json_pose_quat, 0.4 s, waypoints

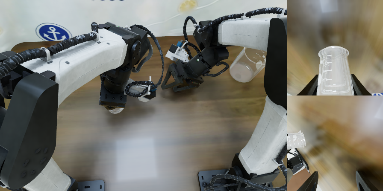R 294 -86 33, -20 65 -73, 17 -71 -68, 63. L 253 104 60, 0 23 -97, -100 9 2, 52. Camera -5 45 608, 43 -6 -90, -8 -100 3
{"right": {"position": [0.294, -0.086, 0.033], "rotation": [0.360, -0.923, -0.117, 0.064], "gripper": 0.063}, "left": {"position": [0.253, 0.104, 0.060], "rotation": [0.075, -0.670, 0.734, 0.086], "gripper": 0.052}}

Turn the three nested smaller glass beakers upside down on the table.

{"right": {"position": [0.302, -0.132, 0.063], "rotation": [0.310, -0.940, -0.126, 0.061], "gripper": 0.094}, "left": {"position": [0.261, 0.102, 0.062], "rotation": [0.162, -0.629, 0.749, 0.132], "gripper": 0.045}}
